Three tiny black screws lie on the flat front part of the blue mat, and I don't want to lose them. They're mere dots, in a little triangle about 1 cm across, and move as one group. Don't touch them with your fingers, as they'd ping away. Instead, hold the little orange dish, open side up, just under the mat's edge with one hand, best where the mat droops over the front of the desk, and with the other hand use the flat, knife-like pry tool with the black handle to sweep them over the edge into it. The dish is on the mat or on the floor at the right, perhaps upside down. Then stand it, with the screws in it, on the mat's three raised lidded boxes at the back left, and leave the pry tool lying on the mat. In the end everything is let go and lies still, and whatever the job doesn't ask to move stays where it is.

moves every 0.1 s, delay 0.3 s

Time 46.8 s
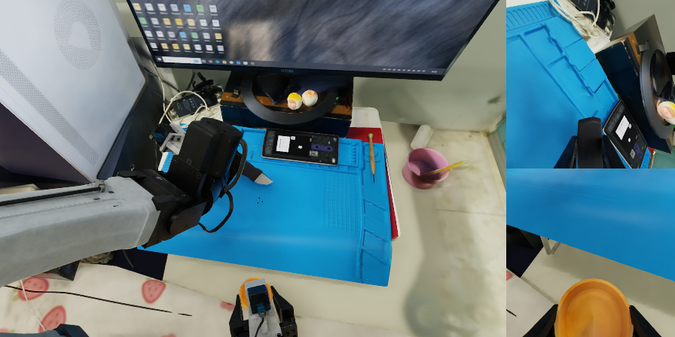C558 R491650278484548586598503517062 L481618330512565575561436546024

L500497501
R501497504 L500501500
R501493509 L499505500
R502494513 L499509499
R504498516 L499512498
R504503510498498498490 L499513499
R501505503498497498490 L499512499
R499506499498497498490 L499511499
R500506498498497498490 L499511499
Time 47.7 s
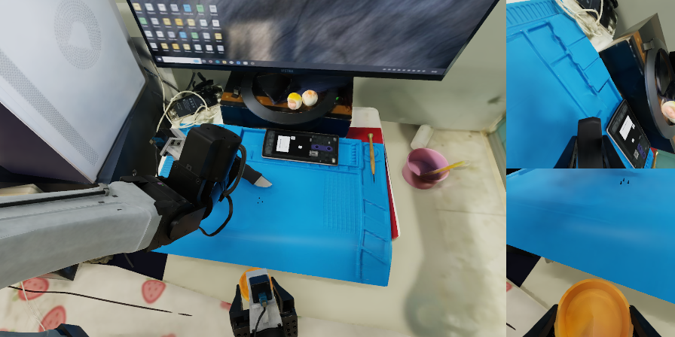C558 R492647283485546587599504515062 L481620330512565575561436546024

R501507498497498498490 L499510496
R502507498497498498490 L498510493498501502490
R502507498497498498490 L497511487497501503490
R502507498497498498490 L497512483495502504490
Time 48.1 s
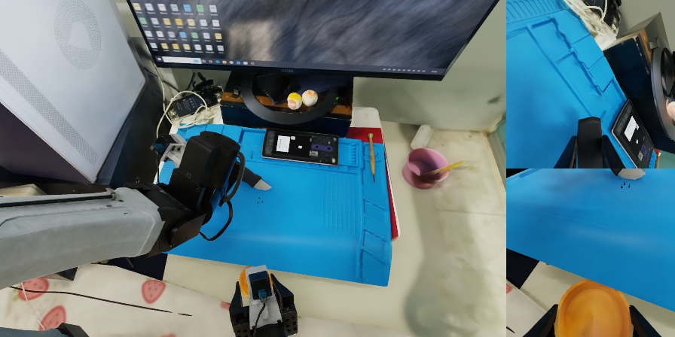C558 R491647283484546587599504516062 L480623329513563576560434545024

R503507499497498498490 L495514476494502505490
R502507499498498498490 L494516470492503506490
R503507499498498498490 L493517466491503507490
R503507499498499498490 L491519464490503507490
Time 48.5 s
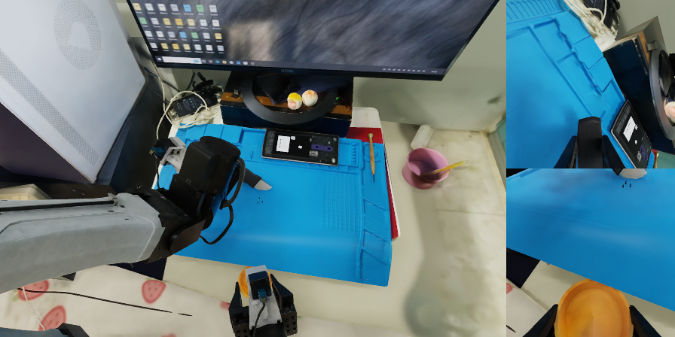C558 R491647283483546587599504517062 L480623328512562577559433545024

R504507499498499497490 L490519464490503508490
R504508499497499497490 L489520464490503508490
R504508499497499497490 L489520467491503508490
R504508499497499497490 L489519469491502508490
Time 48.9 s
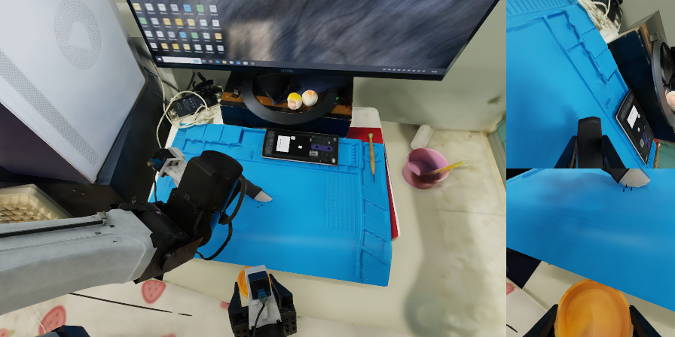C558 R491647283483546587598505517062 L480623322513563577560433544024

R504508499497499497490 L489519469492502508490
R504508499498499497490 L489519468492502508490
R504507499498499497490 L488519467492503508490
R504506499499499497490 L488519468492502508490
